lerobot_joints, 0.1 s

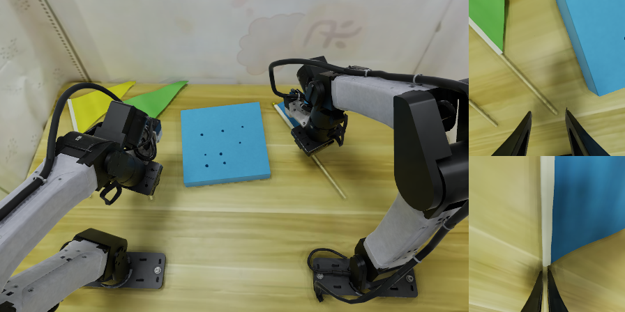R joints 17 102 59 -46 1 -15, 285 -163 13, 2 1 -100, 53 -85 1, 5. L joints -15 59 32 -48 -1 2, 185 206 54, 26 -4 -97, -28 -96 -3, 46. Camera -78 -5 715, 44 3 -90, 3 -100 -1
{"right_j1.pos": 17.0, "right_j2.pos": 102.0, "right_j3.pos": 58.9, "right_j4.pos": -46.3, "right_j5.pos": 0.6, "right_j6.pos": -14.8, "right_grip.pos": 5, "left_j1.pos": -15.3, "left_j2.pos": 58.6, "left_j3.pos": 31.9, "left_j4.pos": -48.4, "left_j5.pos": -1.3, "left_j6.pos": 1.9, "left_grip.pos": 50}

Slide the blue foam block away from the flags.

{"right_j1.pos": 17.1, "right_j2.pos": 103.1, "right_j3.pos": 59.3, "right_j4.pos": -47.1, "right_j5.pos": 0.9, "right_j6.pos": -14.4, "right_grip.pos": 0, "left_j1.pos": -12.0, "left_j2.pos": 63.6, "left_j3.pos": 37.6, "left_j4.pos": -46.2, "left_j5.pos": 4.1, "left_j6.pos": 20.5, "left_grip.pos": 58}
